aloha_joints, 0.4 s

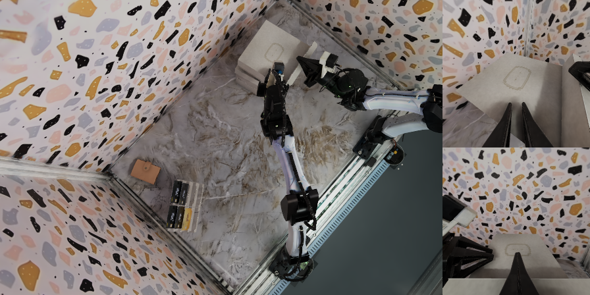R joints 10 83 37 53 6 -2, 431 -245 278, 99 7 15, 7 -100 2, 0. L joints -40 134 121 -6 16 5, 484 -167 233, 52 -79 -32, -84 -55 0, 16. Camera 367 282 1164, 10 -13 -99, -79 -62 0
[-0.697, 2.341, 2.109, -0.108, 0.278, 0.091, 0.17, 0.180, 1.456, 0.647, 0.934, 0.097, -0.029, 0.00]

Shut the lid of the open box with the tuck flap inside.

[-0.694, 2.357, 2.116, -0.143, 0.278, 0.101, 0.17, 0.180, 1.500, 0.599, 1.032, 0.108, -0.019, 0.00]
